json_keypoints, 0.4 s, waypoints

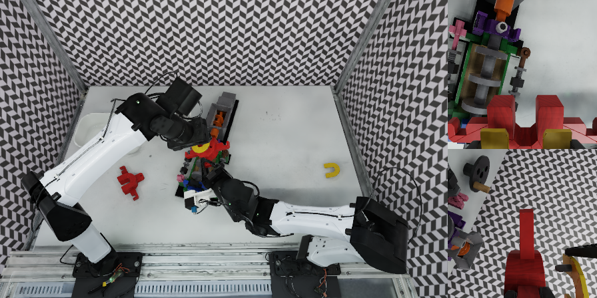R 242 1 209, 85 50 -16, -6 40 91, 14. L 291 21 259, 32 -37 -87, 2 -92 39, 57. Camera -119 -39 880, 52 -1 -85, -1 -100 1
{"right": {"points": [139.8, -58.8, 228.4, 243.0, -5.9, 193.4, 241.0, 7.7, 224.5]}, "left": {"points": [252.5, 65.1, 364.2, 291.2, -14.5, 274.5, 289.8, 56.2, 244.2]}}

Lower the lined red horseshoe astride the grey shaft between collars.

{"right": {"points": [139.8, -58.8, 228.5, 242.6, -3.1, 199.9, 241.4, 4.9, 218.2]}, "left": {"points": [254.0, 62.0, 354.6, 292.7, 1.4, 256.9, 291.8, 34.5, 242.6]}}
